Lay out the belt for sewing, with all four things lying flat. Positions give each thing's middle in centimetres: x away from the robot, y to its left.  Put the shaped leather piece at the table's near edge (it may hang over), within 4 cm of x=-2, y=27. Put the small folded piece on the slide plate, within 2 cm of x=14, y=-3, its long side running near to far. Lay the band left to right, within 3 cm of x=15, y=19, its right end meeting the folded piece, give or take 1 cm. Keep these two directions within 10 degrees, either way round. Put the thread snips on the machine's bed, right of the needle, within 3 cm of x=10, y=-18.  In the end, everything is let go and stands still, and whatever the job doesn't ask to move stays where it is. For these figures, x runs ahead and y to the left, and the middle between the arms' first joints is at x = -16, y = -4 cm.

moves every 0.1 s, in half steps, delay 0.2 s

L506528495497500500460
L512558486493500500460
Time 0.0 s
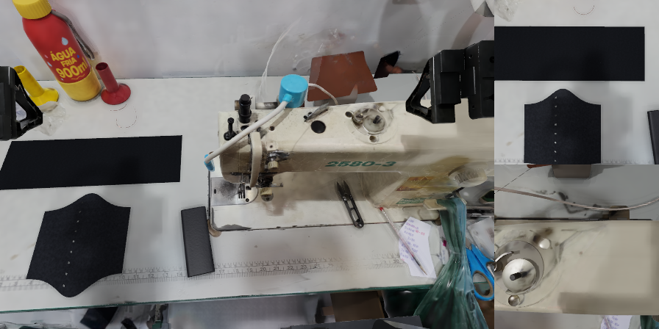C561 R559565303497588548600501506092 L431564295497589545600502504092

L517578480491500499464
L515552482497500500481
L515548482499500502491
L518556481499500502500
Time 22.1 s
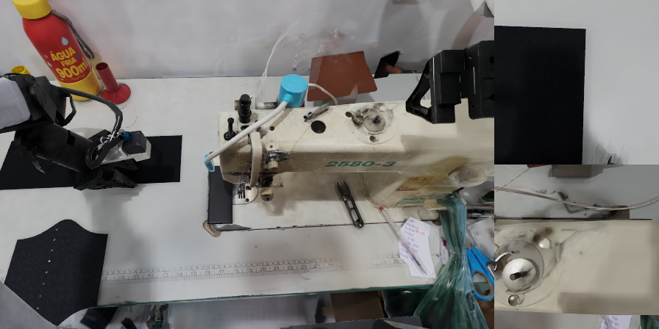C561 R559565303496588548600501506092 L447633314553585504507500400035

L503512500500502490500
L503508500500500490500
L504508498500500490500
L504508498499500492500
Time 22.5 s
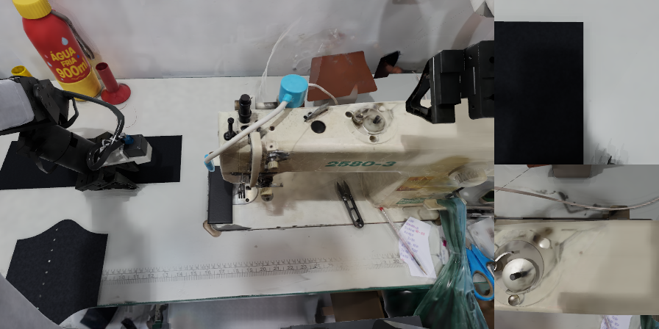C561 R559565303496588548600501506092 L447635314553585503505501400035

L504508498497500490500
L504508498499500492500
L504502501500498493500
L506500499
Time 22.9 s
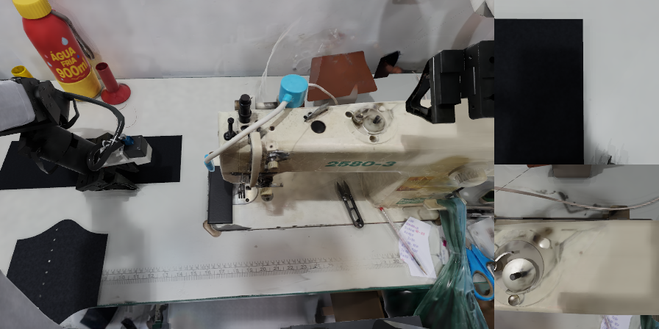C561 R559565303496588548600501506092 L446636314553584503504500400035

L505500496
L505502496
L502502497
L501502496
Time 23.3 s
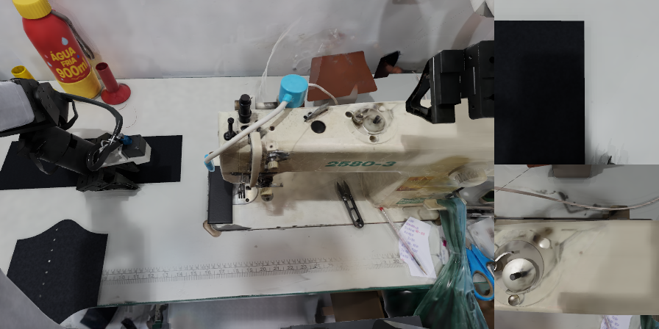C561 R559565303496588548600501506092 L447636315555583503505501400035

L501502496
L501502496
L501502496
L501502496
L501502496498500499465
L501502496498500499465
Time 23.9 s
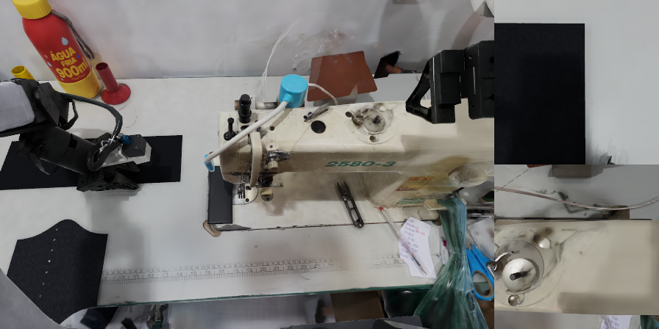C561 R559565303496588548600501506092 L447636315556583503505501400035

L500502497498500499490
L500502497500500500492
L501502498500500500492
L501502498500500500492
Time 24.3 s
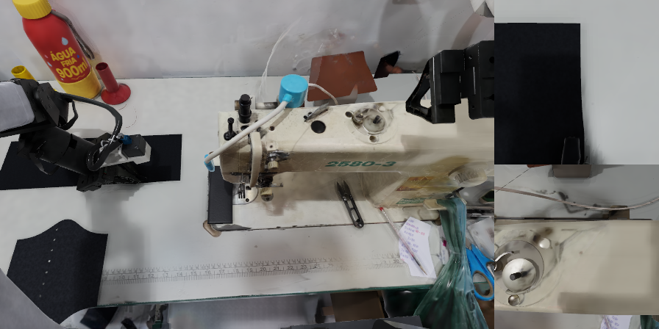C561 R559565303496588548600501506092 L447636315556583503505501400009

L508492489
L515482482500502500492
L534478463
L546478449499504502492
L539480462
L537480472505504503492
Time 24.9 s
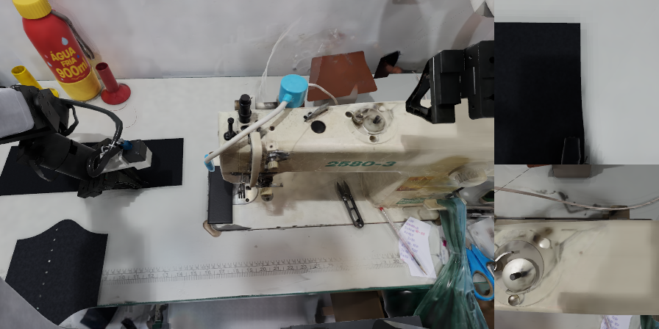C561 R559565303496588548600501506092 L449636310557582502505499400009

L532480479507504505492
L535480475507504505492
L531480480508502503492
L521480491508500503492
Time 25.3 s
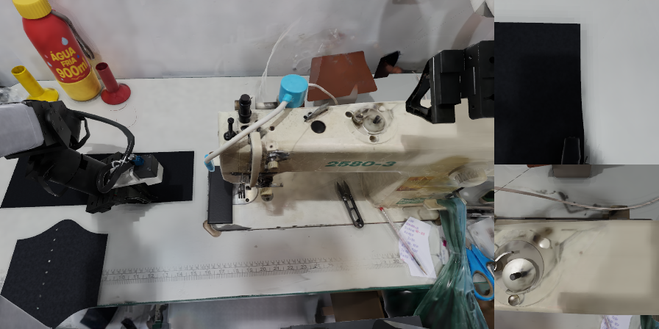C561 R559565303496588548600501506092 L455636303557582499502497400009

L520482497506500502492
L520486502506502502492
L522488503508502503492
L523488502508502503492
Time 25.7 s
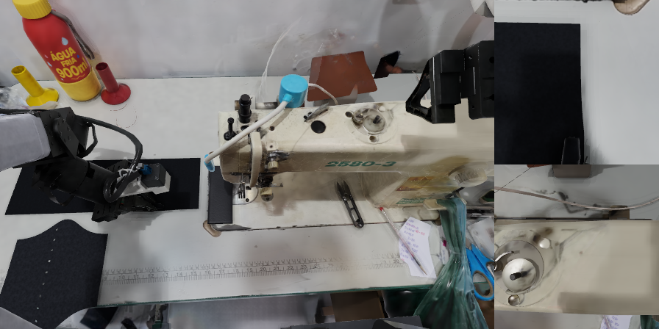C561 R559565303496588548600501506092 L458636300557582499502497400009

L524490500506502502492
L524492497
L520492499
L516490499
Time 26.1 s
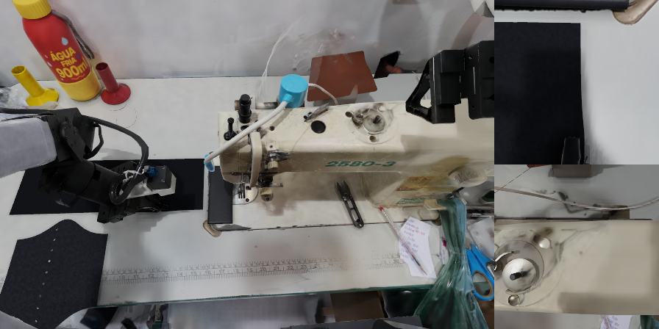C561 R559565303496588548600501506092 L460636299556583500502499400009

L513490499
L513490499
L512490501
L512490501
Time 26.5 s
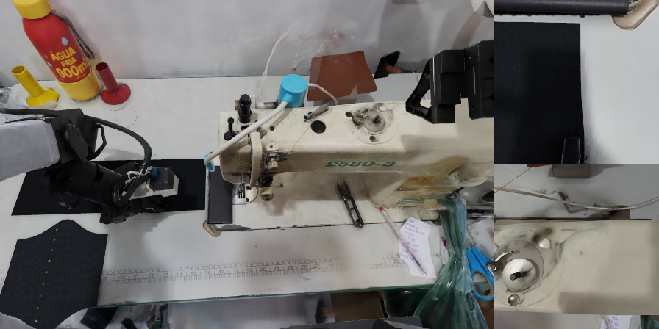C561 R559565303496588548600501506092 L461636299556583500502499400009

L509490501
L503492502
L499492504
L498494506
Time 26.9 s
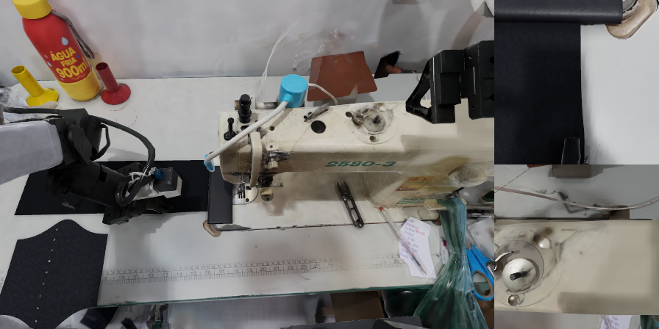C561 R559565303496588548600501506092 L462636299556583499501499400009

L499496504
L498496503
L498498503
hold
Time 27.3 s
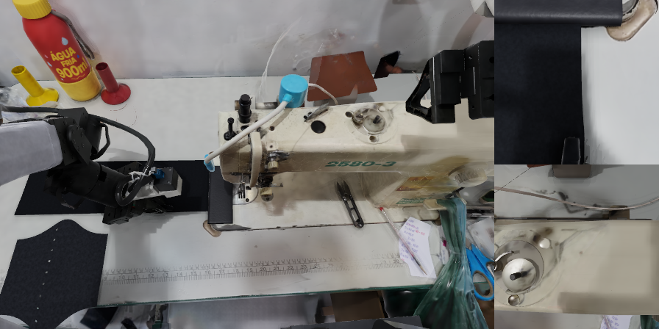C561 R559565303496588548600501506092 L463635299556583500501500400009

hold
hold
R500518476503496502460 L499498502500500500537
R499536453507494505460 L499498502500500500537
R496544433510490507478 L498498503500500500523
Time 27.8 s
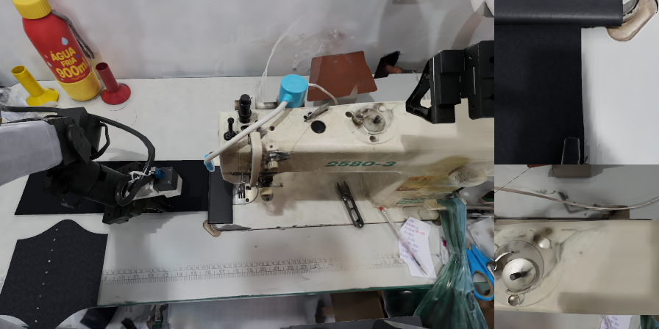C561 R559566302496588547600501506081 L463635299556583500501500400016

R491522450511488505495 L498498503
R487530459512486504500 L499484504
R489548463510486502500 L499472504
R490566451509486504500 L498462506
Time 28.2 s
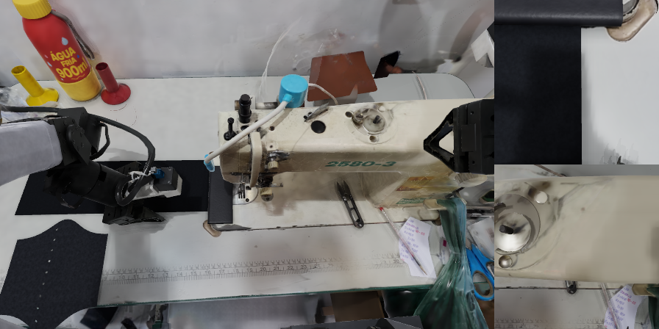C561 R559572293494586550600503507048 L463635299556583500501500400045

R490542466509486501500 L499468509
R486548478510486502500 L494466508
R489560488510486502500 L492464504
R489580480508488503500 L491456506
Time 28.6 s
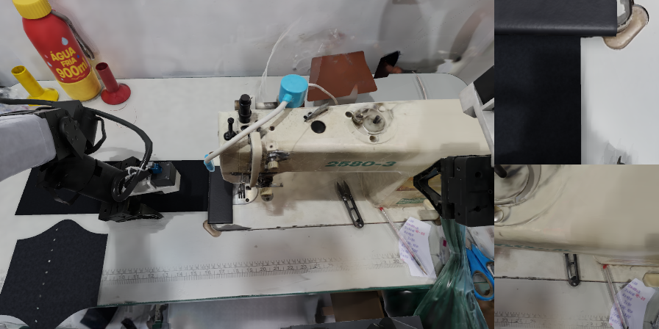C561 R559582286492584554599503510048 L463631299556583500501499400045

R489556488508488503500 L491466509
R489556492508488503500 L488466506
R490562500510488502500 L485462504
R488582496508488503500 L482456505
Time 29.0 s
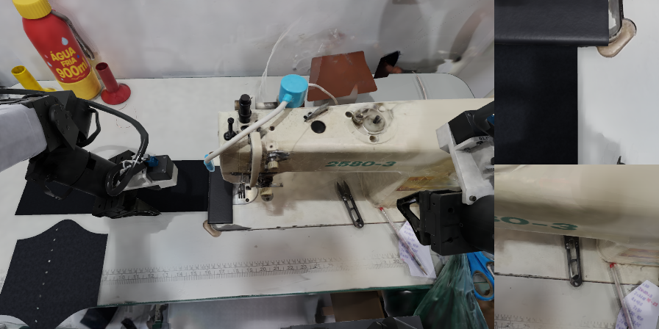C561 R559593283490581557599503514048 L462625299556583499501499400045

R488560496505490503500 L484464508506500502500
R490558498506490502500 L484466506506502502500
R492564504509492501500 L482462502
R490578500508492503500 L478458504
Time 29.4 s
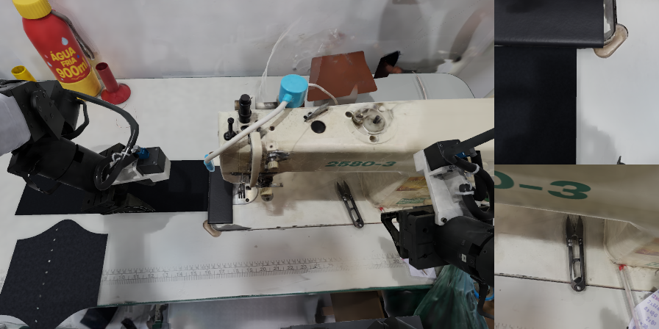C561 R558605282487580559598503517048 L461620298556583499501498400045

R491560499505492503500 L481464506508502503500
R491550499505492503500 L482470505506502502500
R490542503506492502500 L484474501
R490542500505494503500 L483476503
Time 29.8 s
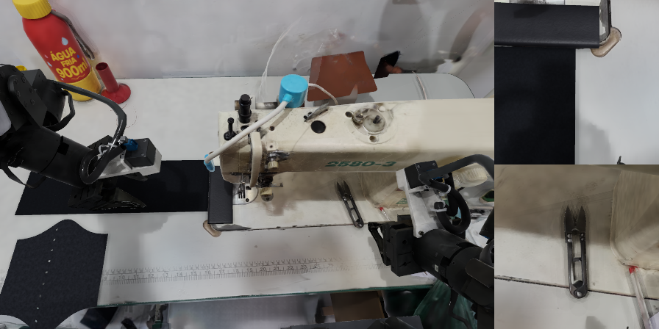C561 R558616283486578561598503519048 L459614298557582500502499400045

R492534501505494503500 L486478502
R492528501505494503500 L486480502
R492522501503494502500 L488482504
R493520500503496502500 L488484504
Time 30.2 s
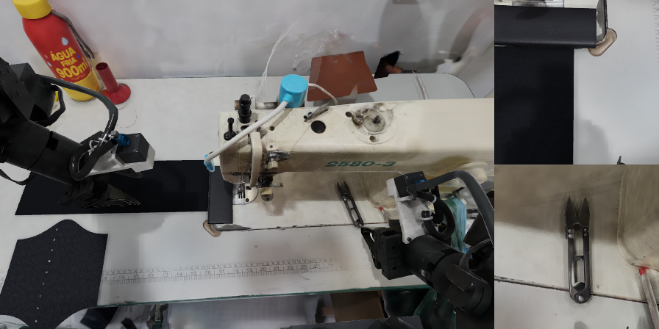C561 R558623283485577562598503521048 L457611298557582500502499400045

R494518501 L489486502
R494518501 L489486502
R494518501 L489486502
R494514501 L489488502
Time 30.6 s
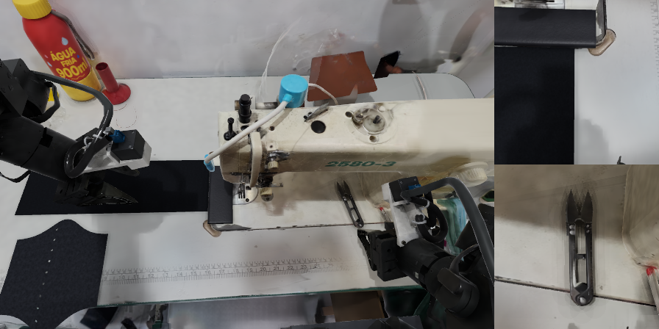C561 R558626283484577562598503521048 L457609298557582500501499400045

R494508501 L492492501
R494504501 L492494501
R494504501 L492494501
R494504501 L492494501
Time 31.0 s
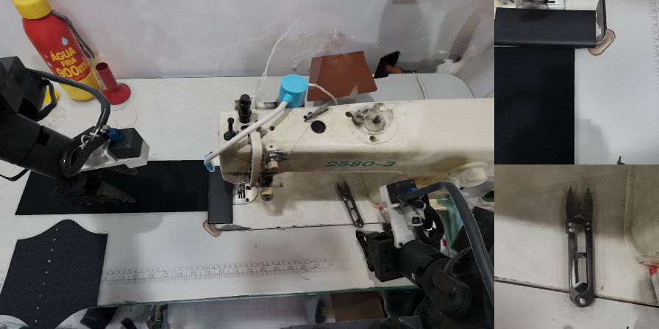C561 R558628283484576563598503521048 L456608298557582500501499400045

R494502501 L494496501
R494502501 L496498499
hold
hold
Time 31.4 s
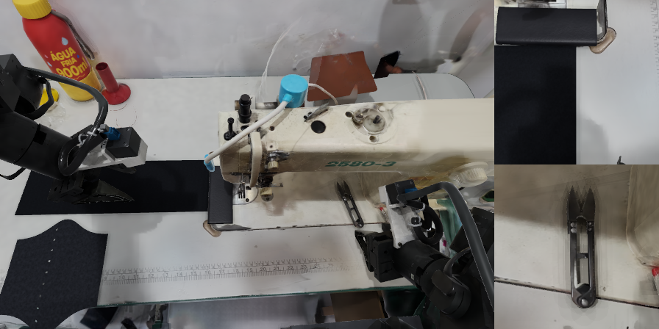C561 R557628283483576563598503522048 L456608298557582501501500400045

hold
hold
hold
R504516505506498502490
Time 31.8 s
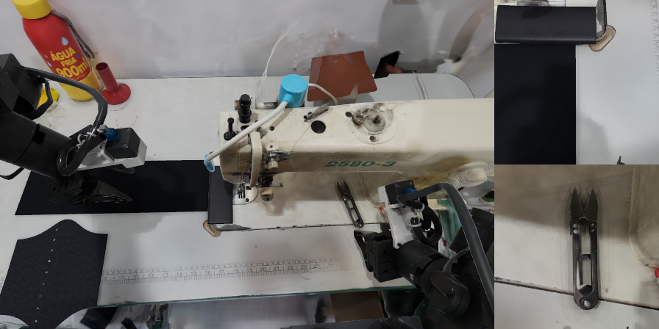C561 R557628283483576563597504522048 L455608298556583501501500400045

R506534509510498502490
R501542506511498505495
R495538507510498507500
R495522504507498505500
R494518505505498506500
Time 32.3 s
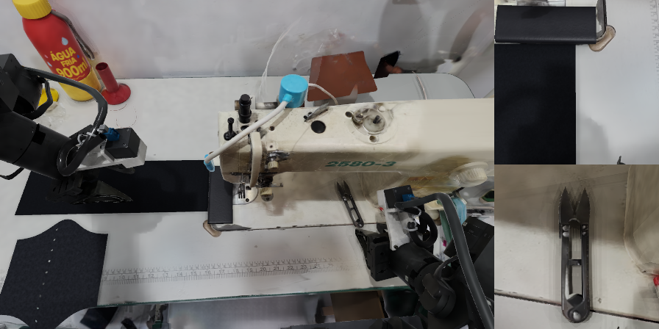C561 R559633285483571568597502523038 L455608298556583501501500400045

R496514512509500504500
R497512508507500505500
R492510504504502508500
R493506510507502507500
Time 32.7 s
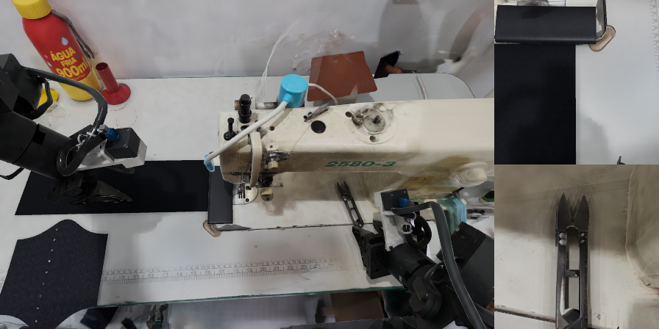C561 R559637287482567572597501524038 L455608298556583501501500400045

R495506511507502507500
R493510510503502510500
R490510510504502508500
R490506507504502508500
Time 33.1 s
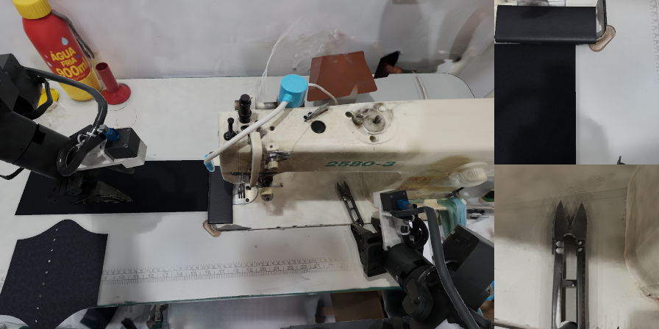C561 R559638289481563575597500524038 L455608298556583501501500400045

R490506500500502507500
R493502500498502506500
R494502501
R496502499
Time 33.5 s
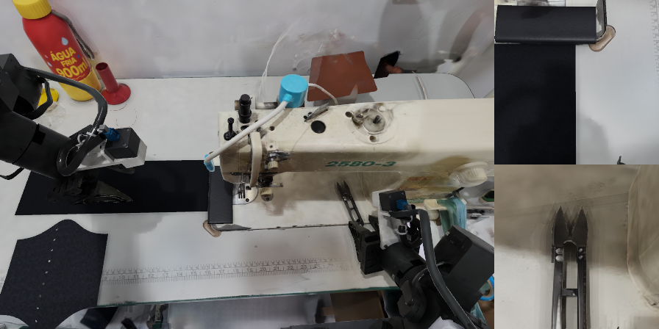C561 R558638290481561577597501523038 L455608298556583501501500400045

hold
hold
hold
hold
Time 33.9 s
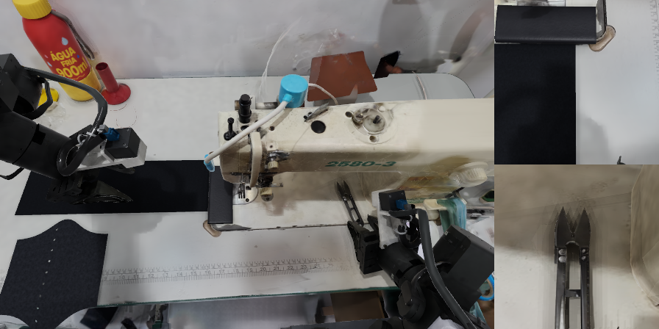C561 R558638290480560577597503523038 L455608298556583501501500400045

hold
hold
R502500501500500500462
R500500500500500500462
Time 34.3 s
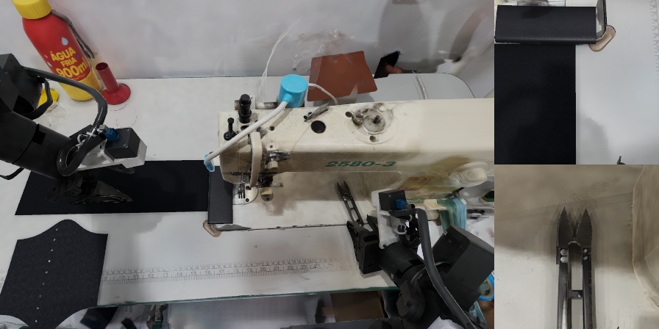C561 R557639290480560577597503523038 L455608298556583501501500400045

R503500500498500499481
R503500500498500499481
R503500500498500499481
R492492494496496499490
R481482489492490497490
R457480494498476496490
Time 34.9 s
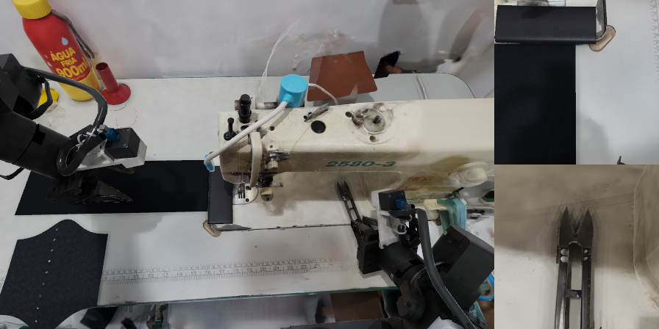C561 R557638290479561577597504523020 L455608298556583501501500400045

R443482504503464495490
R438484512506464495490
R439484513505470496490
R451484514503480495490
